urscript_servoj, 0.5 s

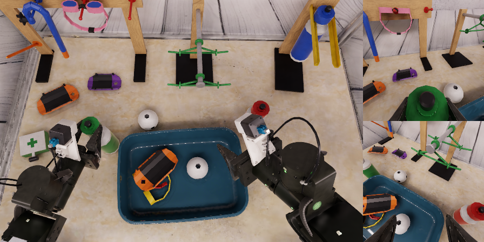R joints 29 62 49 -20 -6 -2, 298 -118 231, 68 51 -53, 58 -81 -3, 68. L joints -14 59 18 29 0 0, 336 226 182, 95 -23 -20, -23 -97 0, 47. Camera 154 -4 754, 34 1 -94, 2 -100 0
servoj([0.5113, 1.0803, 0.8588, -0.3474, -0.1084, -0.0415]) # right
rq_move(69) # right
servoj([-0.2376, 1.0264, 0.3127, 0.5104, -0.0054, 0.0044]) # left
rq_move(127) # left

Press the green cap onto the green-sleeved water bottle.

rq_move(67) # right
servoj([-0.2385, 1.0304, 0.2861, 0.5152, -0.0049, 0.0033]) # left
rq_move(170) # left
